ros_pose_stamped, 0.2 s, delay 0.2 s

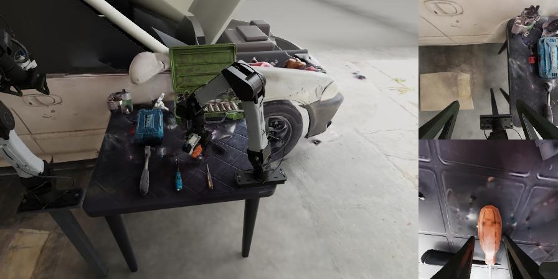R 207 -170 17, -1 -1 -100, 60 80 -1, 50. L 273 431 309, 43 -1 -90, -2 -100 0, 92. Camera -593 -101 730, 76 -11 -64, -14 -99 0
right_pose: {position: {x: 0.2069, y: -0.1695, z: 0.0167}, orientation: {x: -0.314, y: -0.950, z: 0.005, w: 0.005}}
right_gripper: {position: 0.0504}
left_pose: {position: {x: 0.2730, y: 0.4314, z: 0.3092}, orientation: {x: 0.975, y: -0.011, z: 0.221, w: 0.004}}
left_gripper: {position: 0.0922}

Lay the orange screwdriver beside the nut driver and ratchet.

right_pose: {position: {x: 0.2070, y: -0.1694, z: 0.0166}, orientation: {x: -0.314, y: -0.950, z: 0.005, w: 0.004}}
right_gripper: {position: 0.0090}
left_pose: {position: {x: 0.2730, y: 0.4314, z: 0.3092}, orientation: {x: 0.975, y: -0.011, z: 0.222, w: 0.004}}
